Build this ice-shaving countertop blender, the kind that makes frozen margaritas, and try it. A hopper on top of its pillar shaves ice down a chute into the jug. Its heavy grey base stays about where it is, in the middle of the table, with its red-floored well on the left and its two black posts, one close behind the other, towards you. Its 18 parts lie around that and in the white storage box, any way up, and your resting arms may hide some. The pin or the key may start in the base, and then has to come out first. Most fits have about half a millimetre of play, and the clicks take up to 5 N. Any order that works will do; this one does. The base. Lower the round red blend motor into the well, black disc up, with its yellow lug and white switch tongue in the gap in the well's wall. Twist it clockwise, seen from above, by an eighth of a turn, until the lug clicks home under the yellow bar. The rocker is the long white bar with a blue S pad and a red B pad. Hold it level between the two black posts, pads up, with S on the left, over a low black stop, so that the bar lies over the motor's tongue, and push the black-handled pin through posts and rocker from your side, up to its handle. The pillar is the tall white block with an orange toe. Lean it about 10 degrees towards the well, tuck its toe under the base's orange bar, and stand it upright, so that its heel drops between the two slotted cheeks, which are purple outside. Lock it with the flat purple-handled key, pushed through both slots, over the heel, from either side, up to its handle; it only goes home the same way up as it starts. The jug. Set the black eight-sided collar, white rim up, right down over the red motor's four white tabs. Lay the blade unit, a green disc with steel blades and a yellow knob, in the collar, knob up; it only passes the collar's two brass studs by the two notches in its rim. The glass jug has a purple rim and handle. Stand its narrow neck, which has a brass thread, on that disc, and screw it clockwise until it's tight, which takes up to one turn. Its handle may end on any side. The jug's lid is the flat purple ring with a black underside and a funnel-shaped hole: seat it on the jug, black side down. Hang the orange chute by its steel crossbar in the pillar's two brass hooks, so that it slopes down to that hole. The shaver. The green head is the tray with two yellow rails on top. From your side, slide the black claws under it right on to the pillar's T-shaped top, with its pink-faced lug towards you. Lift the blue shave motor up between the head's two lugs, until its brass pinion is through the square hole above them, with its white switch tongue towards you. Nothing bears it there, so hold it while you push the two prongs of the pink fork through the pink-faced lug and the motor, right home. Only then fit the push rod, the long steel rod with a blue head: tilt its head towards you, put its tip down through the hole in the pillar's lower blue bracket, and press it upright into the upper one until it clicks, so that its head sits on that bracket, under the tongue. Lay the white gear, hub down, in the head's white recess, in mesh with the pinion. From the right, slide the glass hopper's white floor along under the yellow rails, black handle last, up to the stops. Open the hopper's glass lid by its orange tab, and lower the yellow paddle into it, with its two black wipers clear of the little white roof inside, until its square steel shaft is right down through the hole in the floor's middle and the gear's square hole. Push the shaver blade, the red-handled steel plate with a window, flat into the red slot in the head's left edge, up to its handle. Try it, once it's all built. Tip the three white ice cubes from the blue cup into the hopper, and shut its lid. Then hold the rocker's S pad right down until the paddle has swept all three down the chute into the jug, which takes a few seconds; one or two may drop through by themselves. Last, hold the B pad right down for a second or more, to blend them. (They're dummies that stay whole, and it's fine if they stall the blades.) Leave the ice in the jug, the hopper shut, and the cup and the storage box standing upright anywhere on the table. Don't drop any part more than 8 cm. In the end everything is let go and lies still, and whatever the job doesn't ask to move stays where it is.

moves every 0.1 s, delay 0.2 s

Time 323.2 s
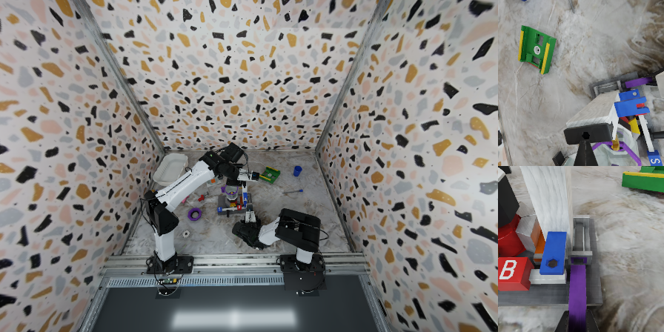C551 R504722346494548587600498508014 L497671368542588524484533407000

L502505506502499497500
L498508503500499500500
L494516499496499504500
L493515499496499504500
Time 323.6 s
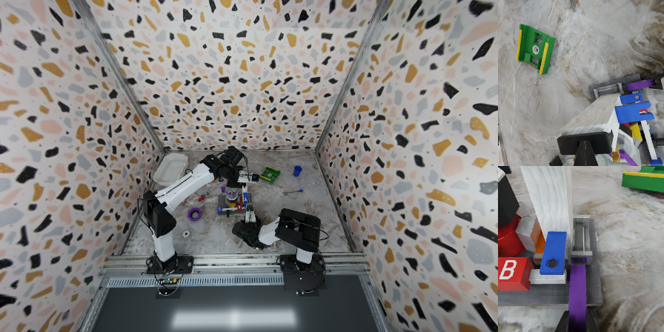C551 R504722346494548587600498508014 L497674368543586526486535407000

L491521497494499506500
L489525495492499508500
L488529493491499509500
L488529493491499509500
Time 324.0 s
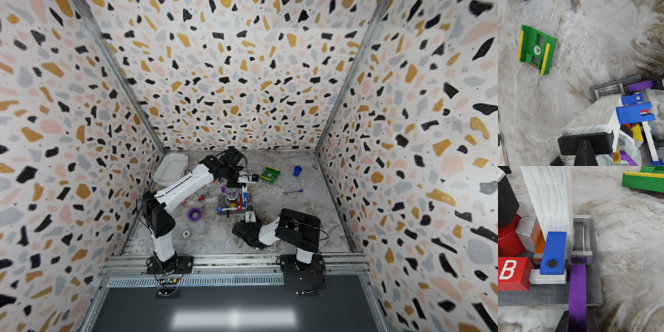C551 R504722346494548587600498508014 L497674368544586526486536408000

L487532492490499510500
L486534491489499511500
L484537491489499512500
L484539490488499512500
L483542489487499513500
L483542489487499514500
L483542489487499514500
L483542489487499514500
L483542489487499513500
L483542489487499513500
L483542489487499513500
L483542489487499514500
L483542489487499514500
L483542489487499514500
R501499501 L481543488487499514500
R501499503500500501490 L479543488487500514500
R501497504501501502490 L480543488487500514500
R501494506502501503490 L480543487486500514500
R501492508503502503490 L480543487486500514500
R501490510504503504490 L481543487486500514500
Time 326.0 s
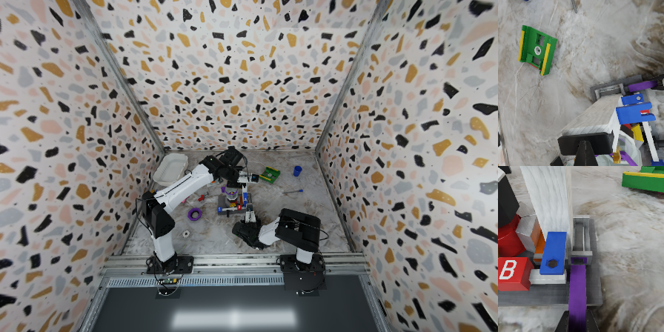C551 R504722346494548587600498508014 L497674368544586527486536408000

R501489512505504505490 L481543487486500514500
R501487513505504505490 L481543487486500514500
R501487514505504506490 L481543486486500514500
R501487515505505506490 L481543486486500514500
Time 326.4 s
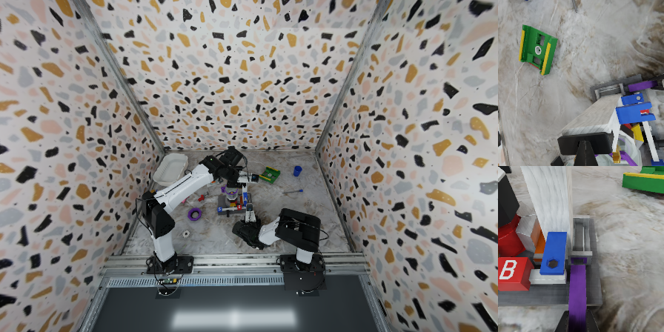C551 R504722347494548587600497509014 L497674368544586527486536408000

R500487515505505506490 L481544486486500514500
R500487515505505506490 L481543485486500514500
R500487515505505506490 L481544485485500514500
R500487515506505507490 L481543485485500514500
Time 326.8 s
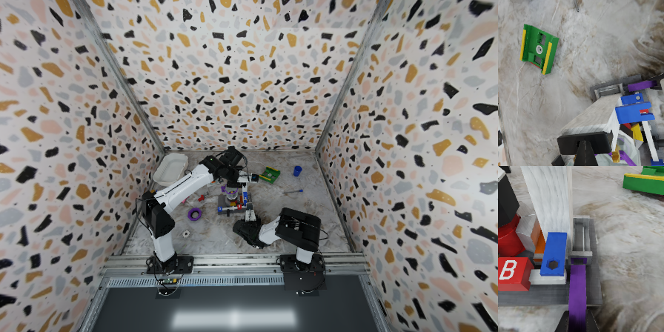C551 R504722348494548587600497509013 L497674369544586528486537408000

R500487514506505507490 L481544484485500514500
R500487514506505507490 L481544484485501514500
R500487513505505507490 L481544484485501514500
R500487512505505507490 L481544483484501514500
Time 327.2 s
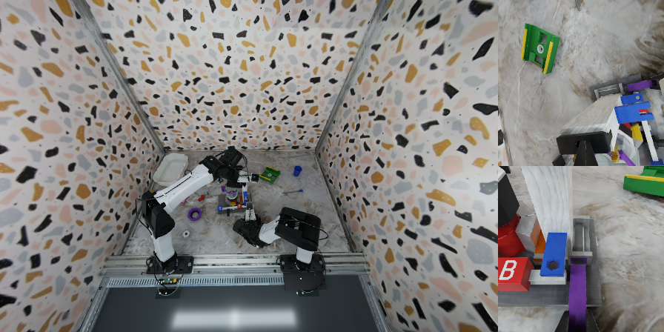C551 R505722348493548587600497509013 L497674369543586528487537408000

R500487512505505507490 L481543483484501514500
R500487511505505507490 L481543483484501514500
R500487511506505507490 L481543483484501514500
R500487510506505506490 L481543483484501514500
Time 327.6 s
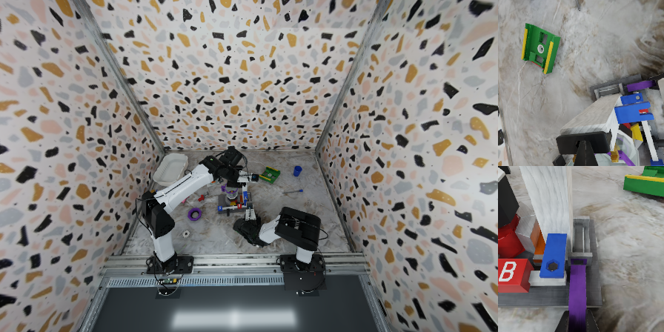C551 R505722349493549587600497509013 L497674369543585529487537408000

R500487510506505506490 L481544483484501514500
R500487510506505506490 L481543483484501514500
R500490508505504505490 L481544483484501514500
R501493506504503505490 L481544483484501514500
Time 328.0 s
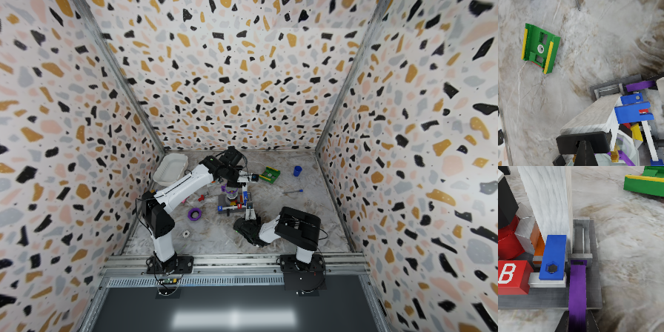C551 R504722349493548587600497509013 L497674369543585529487537408000

R501494505503502504490 L481543483484501514500
R501497504502501503490 L481543483484501514500
R501500502501500502490 L481543483484501514500
R501502501 L481543483484501514500
L481544483484501514500
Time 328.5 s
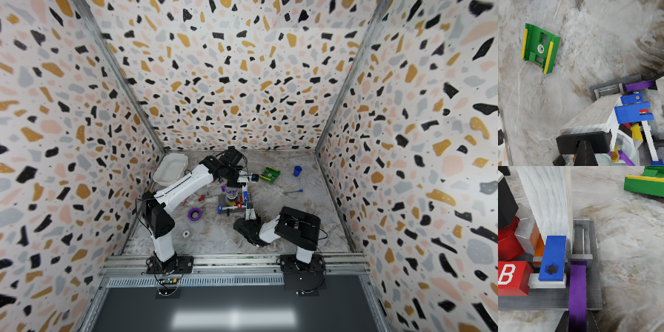C551 R504722350493548587600498509013 L497674369543585529487537408000

L481543483484501514500
L481544483484501514500
L481543483484501514500
L481544483484501514500
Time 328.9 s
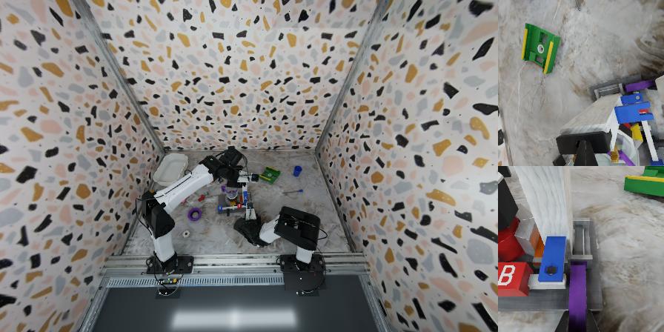C551 R504722350492548588600499509013 L497674369543585529487537408000

L481543483484501514500
L481543483484501514500
L481543483484501514500
L481544483484501514500
L481546483484501514500
L481546483484501514500
L481546483484501514500
L481546483484501514500
L481558483484501514500
L481562483484501514500
L481564482484501514500
L481566481482501516500
L481569481481501517500
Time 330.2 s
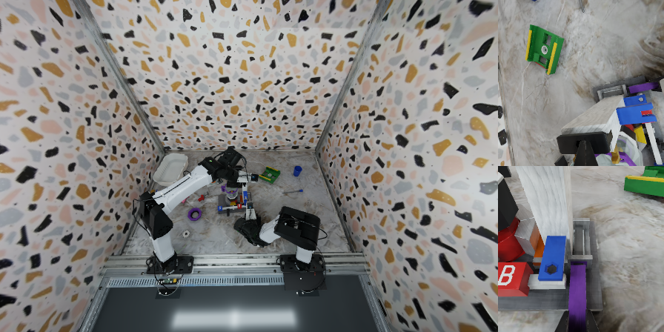C551 R504722350492548588600499509013 L497674370545584531488540409000

L481572481480501518500
L480574481480501518500
L478577481480501519500
L478579481479500519500
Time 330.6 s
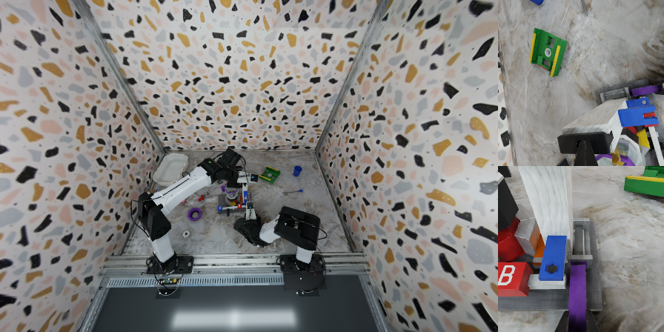C551 R504722350492548588600499509014 L498674370547582532489542410000

L478581480479501520500
L478583480478501520500
L478583480478501520500
L476586479478500521500
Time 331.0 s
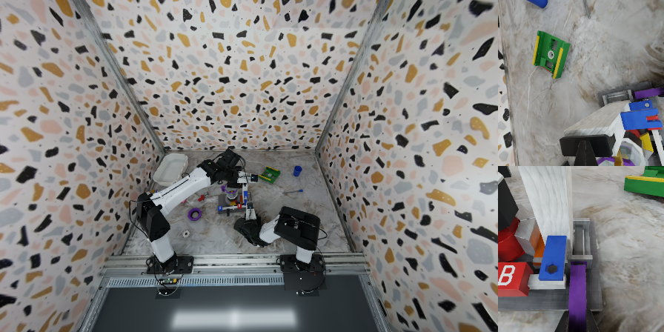C551 R504722350492548588600499509014 L498674370549580534489544411000

L476588478477500522500
L474590475476501523500
L473592476476500523500
L473594476476500523500
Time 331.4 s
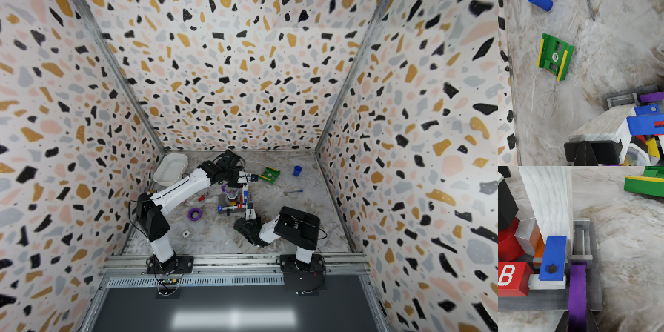C551 R504722350492548588600499509014 L499674371551579535490546412000

L473595476475500524500
L500500500500500500500
hold
L499506499
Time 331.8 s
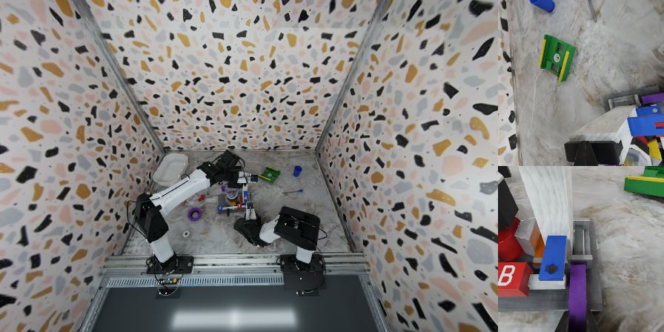C551 R504722350492548588600499509014 L499674371552577536491547412000

L499508499
L499508499
R500500499 L499505499
R499500499500500500490 L499502499
L496501497495500505500
L494500496491501507500
L494501498491501508500
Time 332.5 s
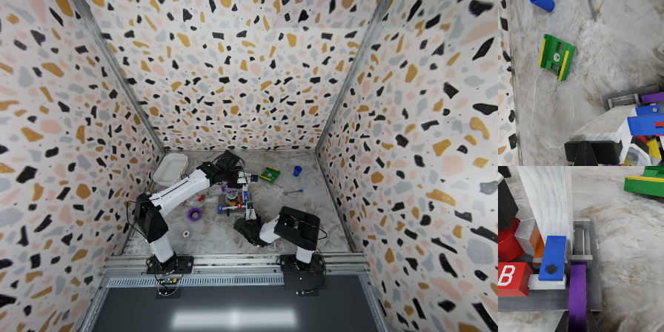C551 R504722350492548588600499509014 L498674371551578536491547412000

R500500500 L493509498489501510500
R501500501 L490517495486502512500
R501500501500501500517 L492518495488502510500
R501500501500501500517 L493517496491502507500
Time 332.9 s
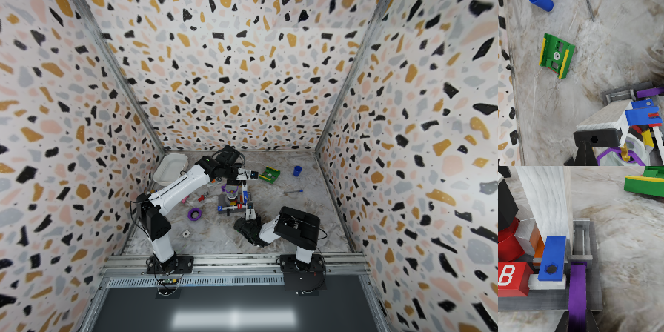C551 R504722350492548588600499509014 L498669370548581533489543410000

R500500501500500500514 L494516497493501505500
R495500498 L497514500495501503500
R493501496499497501500 L498512502496501503500
R493501496499497501500 L499512502496501502500
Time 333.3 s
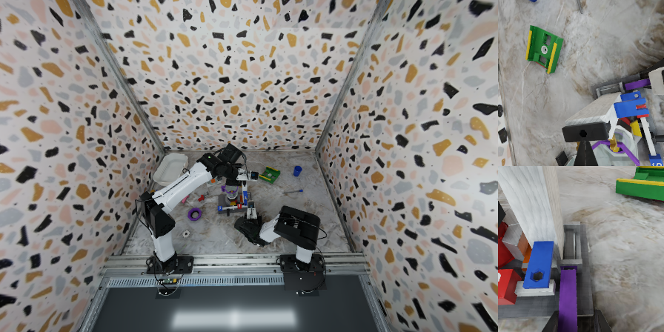C551 R506722351496547588600498506029 L496670369544585528487537408000

R493501497499497501500 L499512503496502502500
R493501496499497501500 L499512503496501502500
R493500496499497501500 L500511503496501502500
R493501496499497501500 L500511503496501502500
R493501496499497501500 L500511503497501502500
R493501496499497501500 L500511504497502502500
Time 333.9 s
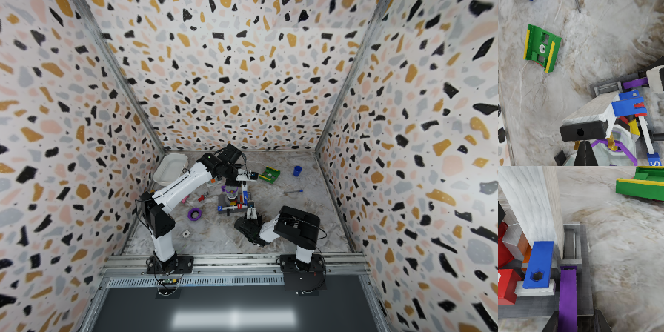C551 R506722351496547588600498506029 L496670368543586528487537408000

R493501497499497501500 L500511504497502502500
R493501496499497501500 L500511504497501502500
R494500497499497501500 L500511504497501501500
R494500497499497501500 L500511504497501501500
R494500497499497501500 L500511504497501502500
R493500497499497501500 L500511504497501502500
R494500497499497501500 L500511504497501502500
R494500497499497501500 L500511504497501502500
R494500498 L500511504497501502500
R495500498 L500510504497501501500
R494500498 L500506502
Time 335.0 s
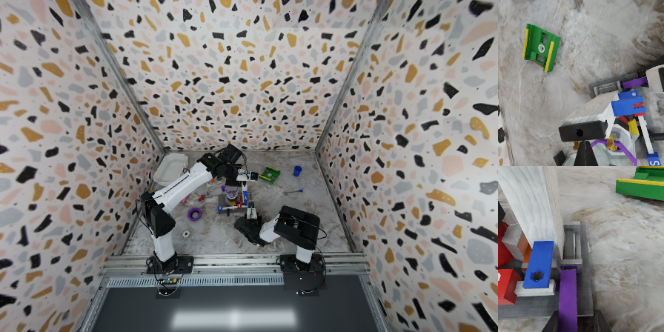C551 R506722351496547588600498506029 L496671368543586527486536408000

R494500497499498501500
R494500497499497501500
R495500498
R494500498
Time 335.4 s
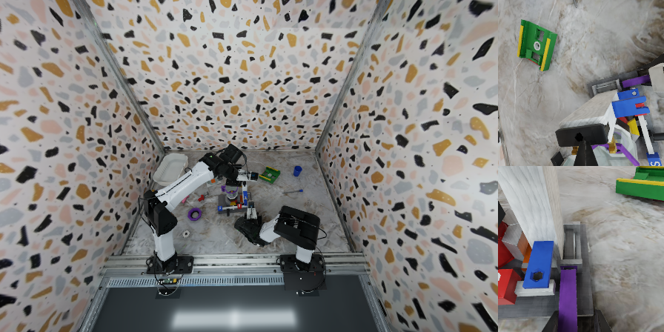C551 R506722351496547588600498506029 L496673369542587526486534407000

R494500498
R494500497499497501500
R494500497
R495500498
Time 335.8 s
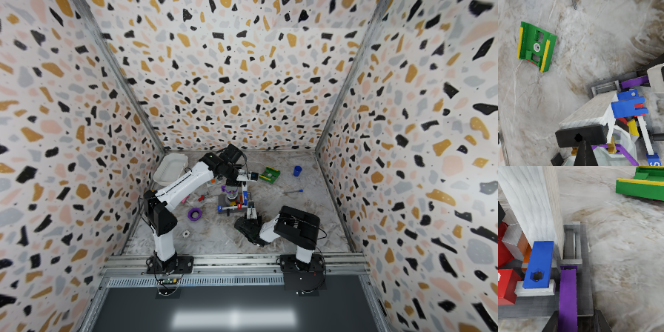C551 R506722351496547588600498506029 L496673369542587525485534407000

R495500498
R495498493 L500503502
R495495488499497501500 L501505503
R496496484499497501500 L501506504
R498495482499498501500 L501507504500499500500
R501498484499498500500 L502507504
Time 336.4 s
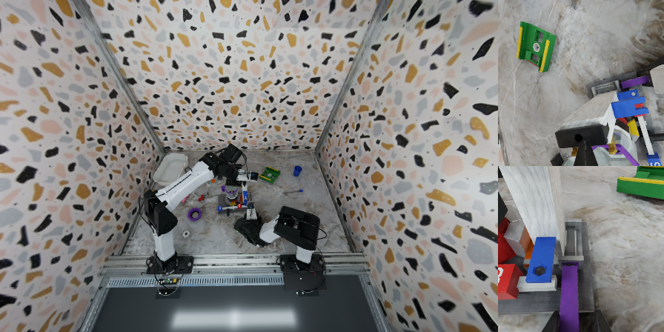C551 R506722349495547588600497507029 L496673369542587525485533407000

R503502485 L502507504500498500500
R504503490498499499470 L502509504
R503503494499499500470 L501510503
R502502497499499500490 L497516499498498503500
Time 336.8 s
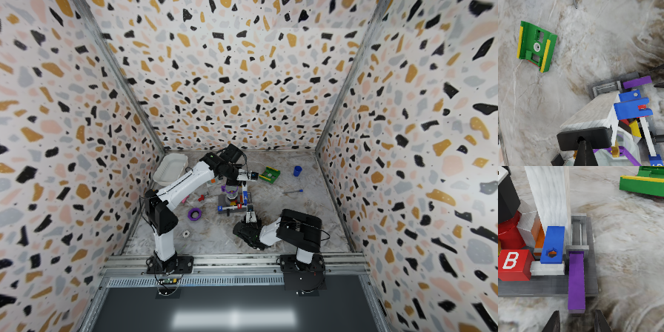C551 R505721346494547588600497508020 L496674370542587525485534407000

R501501497 L494524496495498506500
R501501497 L491529493493498508500
R500501496 L488533491492498510500
R500501496 L487537490491498511500
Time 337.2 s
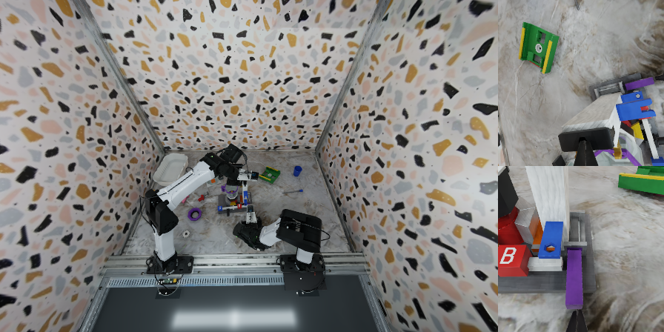C551 R506722345495547588600496508000 L497674371543587525486534407000

R500501497 L487537490490498511500
R501501497 L485540489490498512500
R501501497 L485542488489498512500
R500501497 L484544487489498513500
R500501496 L483547486488498514500
R500501496 L482549485487498515500
R501501497 L481550485487498515500
R501501497 L481550485487498515500
R500501497 L482550485487498515500
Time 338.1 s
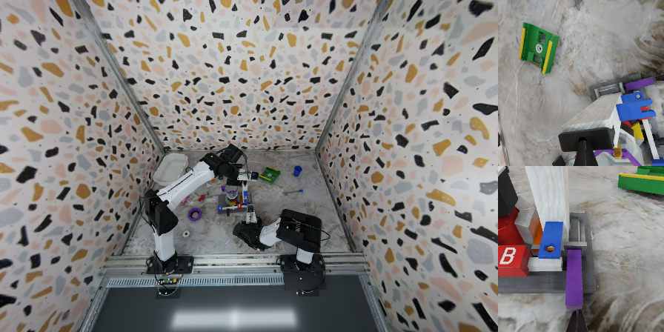C551 R506722345495547588600496508000 L497674371543586526486535407000

R500501496 L481550485486498515500
R500501497 L481550485486498515500
R501501497 L482550485486498515500
R500501497 L482550485487498515500
R500501496 L482550485487498515500
R500501496 L482549485487498515500
R500501497 L482550485486498516500
R500501497 L482550485487498516500
R500501497 L482550485487498515500
R500501497 L482549485487498515500
R500501497 L482549485487498515500
R500501497 L482549485487498516500
R500501497 L482549485487498516500
R499499498 L482549485487498515500
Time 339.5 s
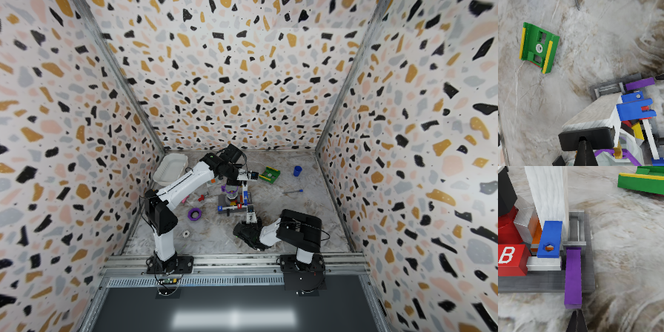C551 R506722345495548588600496508000 L497674371543586526486535407000

R497499498 L482550485487498515500
R497498499 L482549485487498515500
R497498499 L482549485487498515500
R497498499 L482549485487498515500
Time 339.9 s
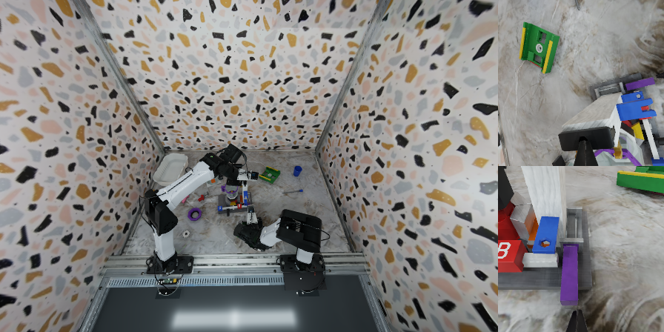C551 R507722345495548588600495508000 L497674371543586526486535407000

R497498499 L482549485487498516500
R497498499 L482549485487498516500
R497498499 L482549485487498515500
R497499499 L482549485487498515500
R498500499 L482549485487498515500
L482549485487498515500
L482549485487498515500
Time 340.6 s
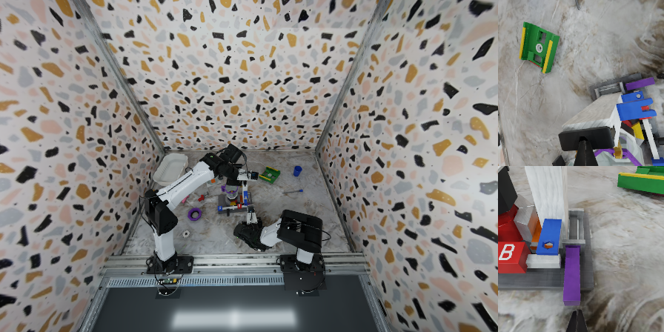C551 R506722345494548588600496509000 L497674371543586526486535407000

R497500501499499501500 L482549485486498515500
R494499501498499502500 L482549485487498515500
R495499503 L482549484487498515500
R495499505 L482549484487498515500
R496499507 L482549484487498515500
R496498508 L482549484487498515500
R495497509 L482549485487498516500
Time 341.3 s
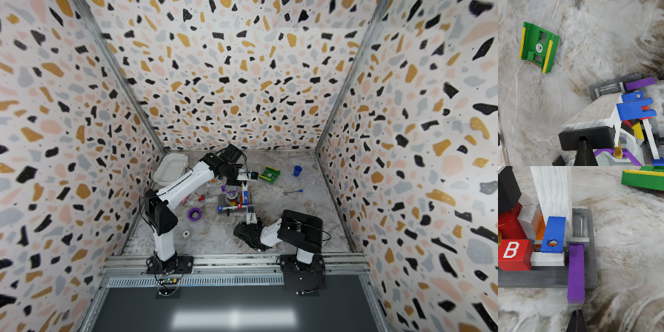C551 R506722344493549587599497510000 L497674371543586526486535407000

R495496509501500501500 L483549484486498516500
R495495510 L482549485487498515500
R494494510502501501500 L483549484487498515500
R494494511 L483549484487498515500
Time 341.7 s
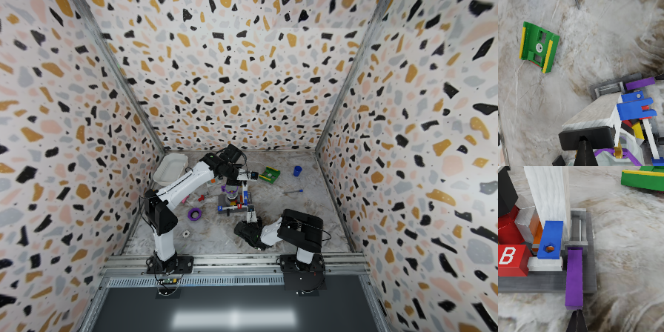C551 R506722346493549587600498509000 L496674371543586526486535407000

R494494511502501502500 L483549484487498515500
R495494511502502502500 L483549484487498515500
R496495510 L483549484487498515500
R495495509502501501500 L482549485487498515500
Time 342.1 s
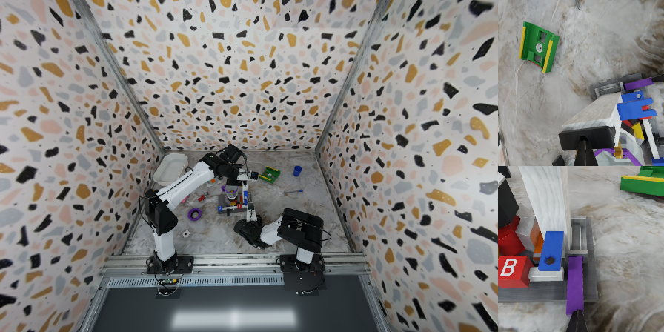C551 R505721348493547588600499508000 L496674371543586526486535407000

R496495509502502501500 L483549484487498515500
R496495508 L483549484487498515500
R496495507 L483549484487498515500
R497496507 L483549484487498515500
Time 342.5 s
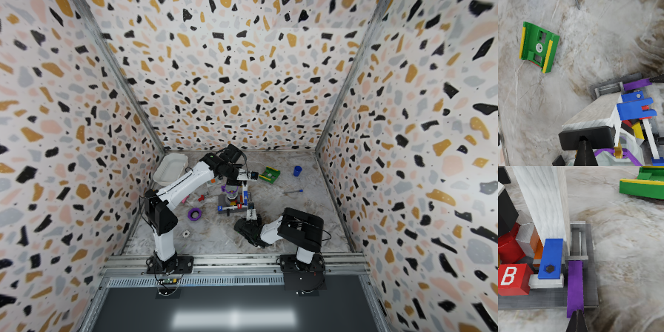C551 R505720349493547588600501508000 L496674371543586526486535407000

R498497506 L483549485487498515500
R499497506 L483549484487498515500
R499498506 L483549484487498515500
R498497506 L483549484487498515500
R498497506 L483549484487498515500
R499497506 L483549484487498515500
R498497506 L483549484487498515500
R499498506 L483549484487498515500
R499497506 L483549484487498515500
R499497506 L483549484487498515500
R498497506 L483549484487498515500
R498497506 L483549484487498515500
R499497506 L483549484487498515500
R499498506 L483549484487498515500
R498497506 L483549484487498515500
R498497506 L483549484487498515500
R499497506 L483549484487498515500
R499497506 L483549484487498515500
R498497506 L483549484487498515500
R499498506 L483549484487498515500
R499497506 L483549484487498515500
R499497506 L483549484487498515500
R498497506 L483549484487498515500
R498498506 L483549484487498515500
R500496497 L486542487489498513500
R501494488 L489535490491498510500
R503485485500501500500 L492528493493499508500
R504476485 L496520495496499506500
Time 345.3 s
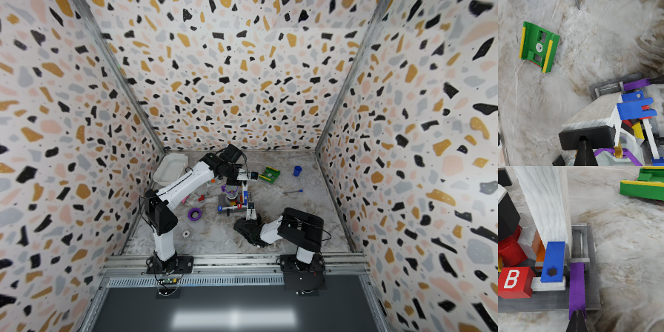C551 R505719348493547588600501508000 L496674371543586526486535407000

R501471496499500495514 L498513498498499504500
R496471504498497490507 L500507500499499502500
R487479508496491485506 L500497500
R482489507494486480500 L501488500
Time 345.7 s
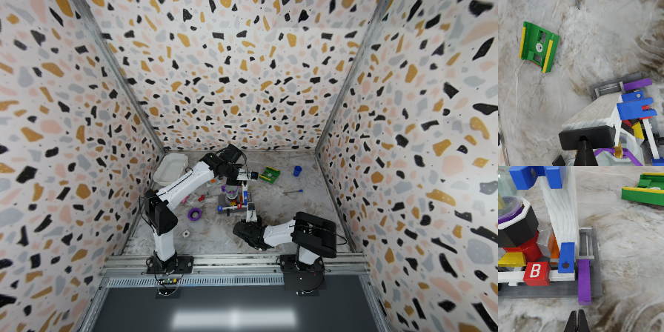C551 R503712344489547588599504510006 L496674371543586526486535407000

R482498503493482478508 L501475500
R480502500493479478506 L498466498
R481505497493479479509 L482480501497498504515
R482505495493479480506 L466500503494498507515
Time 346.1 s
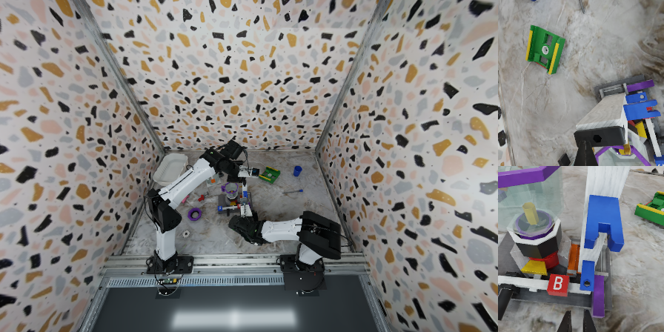C551 R498706346485551585597492522012 L498668373544586527486536408000

R485504496494483484500 L463516503492498508512
R487504496495484486505 L461521504493499507517
R488505496496484487505 L464524502493500506517
R486503496496484487500 L462523501493501505510
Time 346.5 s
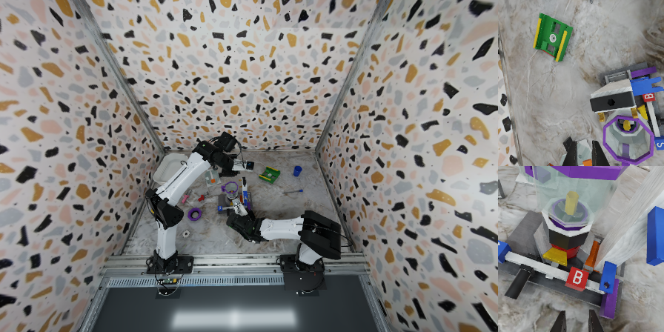C551 R493706344479559578589479540020 L490664376540588526489533406017

R488501498497488491500 L473506500498501502500
R488500497497488492506 L473502497499501501517
R489502496496486491506 L470502494499501500517
R487502495496485490500 L463506494498501500509
